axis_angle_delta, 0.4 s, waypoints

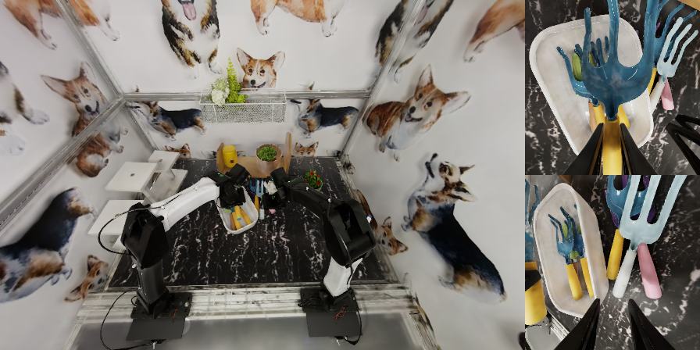R 355 -83 85, 17 46 -87, 21 -88 -42, 37. L 355 50 118, 25 -7 -97, 20 -97 12, 19. Camera -50 -55 790, 65 -2 -76, -3 -100 0

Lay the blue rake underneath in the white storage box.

right position: -0.8 -0.8 -1.4; rotation: -0.70 0.69 -0.18 4.3; gripper: 3.7
left position: -1.8 2.2 -0.8; rotation: 0.81 0.55 0.22 7.9; gripper: 0.0
